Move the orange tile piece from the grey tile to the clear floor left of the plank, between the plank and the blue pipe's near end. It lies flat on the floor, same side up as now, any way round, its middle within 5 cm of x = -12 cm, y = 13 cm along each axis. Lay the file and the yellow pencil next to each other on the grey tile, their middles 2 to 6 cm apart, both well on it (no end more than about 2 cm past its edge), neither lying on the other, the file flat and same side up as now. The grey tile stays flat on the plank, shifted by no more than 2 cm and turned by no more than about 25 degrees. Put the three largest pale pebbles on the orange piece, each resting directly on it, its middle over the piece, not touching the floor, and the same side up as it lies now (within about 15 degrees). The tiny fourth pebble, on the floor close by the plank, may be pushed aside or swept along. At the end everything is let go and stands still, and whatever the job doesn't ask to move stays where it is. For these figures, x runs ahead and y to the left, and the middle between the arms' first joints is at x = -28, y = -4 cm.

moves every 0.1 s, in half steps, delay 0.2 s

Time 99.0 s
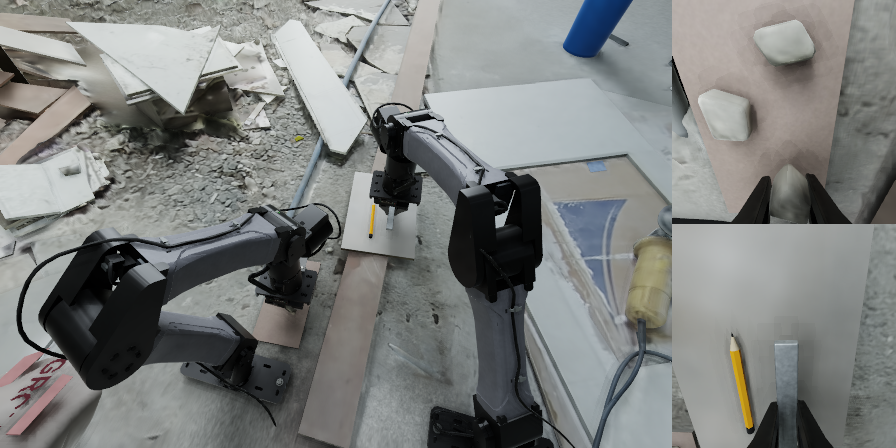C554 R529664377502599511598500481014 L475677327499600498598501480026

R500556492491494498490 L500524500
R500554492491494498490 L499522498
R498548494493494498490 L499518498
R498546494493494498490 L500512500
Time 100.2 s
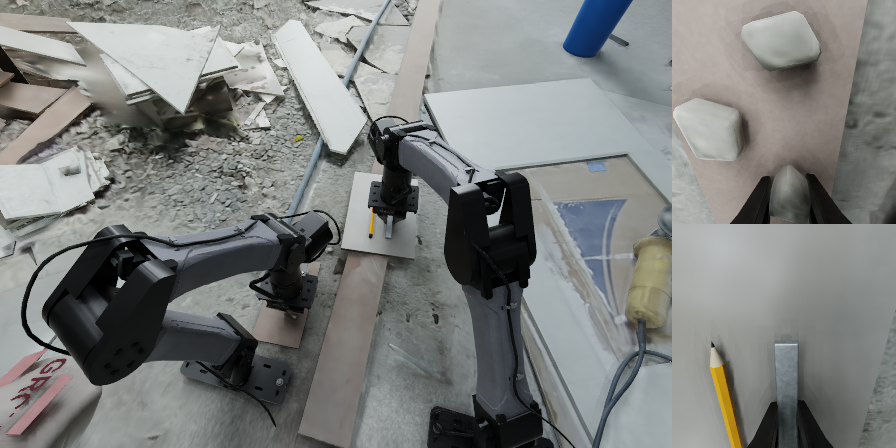C554 R529671376503600507599498483014 L475681327499600499598500480026

R500502500500500500518 L500500500501500502518
R500502500500500500518 L500500500500500500518
R500500500500500500515 L500500500500500500515
R494500502 L510502497
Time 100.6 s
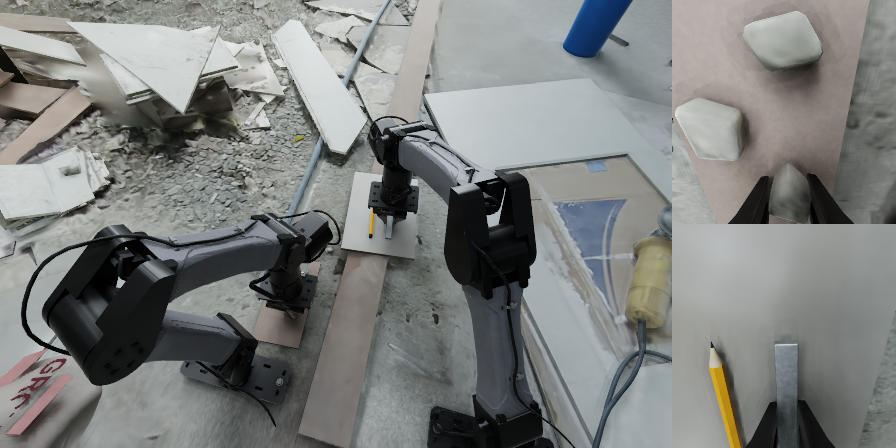C554 R529671376504600507599498483022 L474681327498600499598502480034

R494480502 L510490497
R494458502 L510478497496500495500
R496430501 L510460497496500495500
R499406498 L512444499498500494500
R520408476502500499540 L509428502
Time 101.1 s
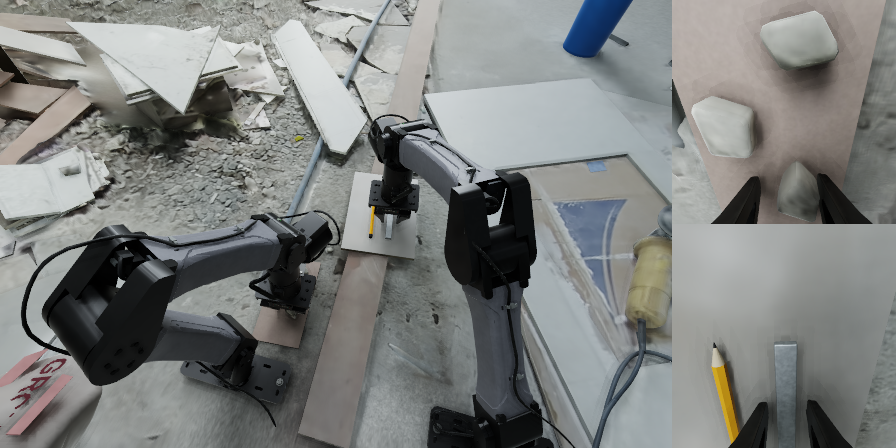C554 R529669377503600508599499484030 L474680327496600499598503480042

R540420456501500496540 L502422499
R561430435505502495540 L495422497498500501540
R572416437515502496523 L489424497496500501540
R581408447526504497513 L484426500496502501530
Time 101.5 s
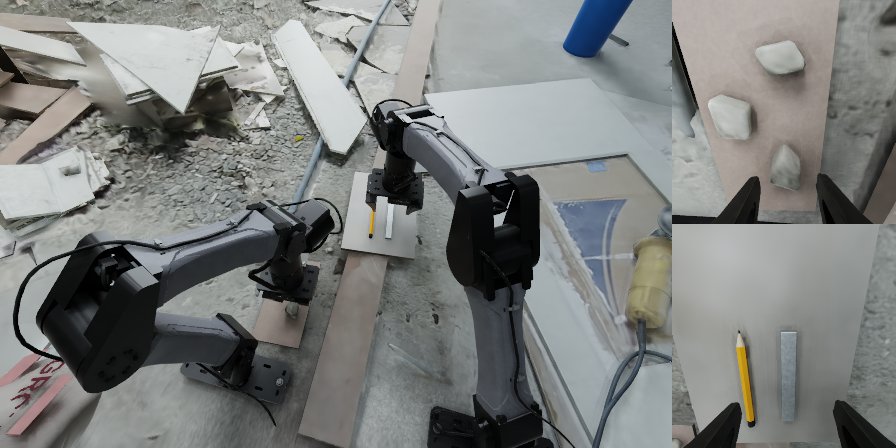C554 R529662375502600509599499485074 L476673329499600501598501480052

R580410466532504497500 L480430503496502501510
R559430488528502496500 L482444501499504502505
R552442492526502495500 L485454498
R550450492523502494500 L484460496
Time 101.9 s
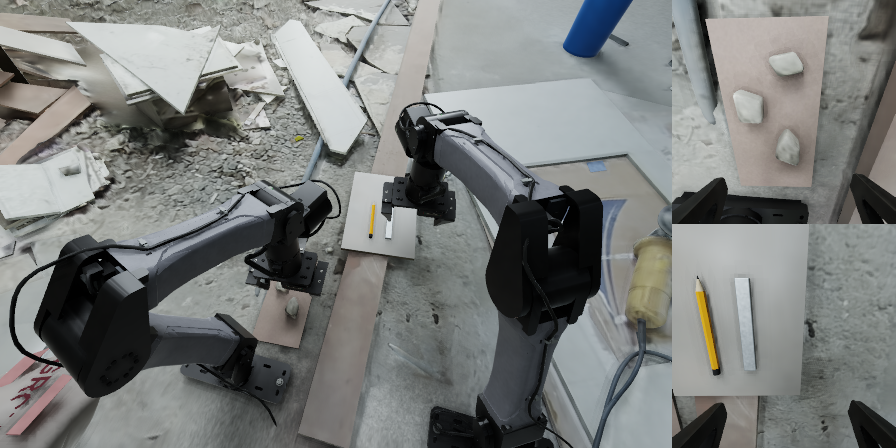C554 R539654364501599513599500485092 L476665331499600500598501481091

R554450485521504492500 L487460499
R553442489523504492500 L488462501
R548442493523504492500 L492468500
R544448494521504492500 L491472498
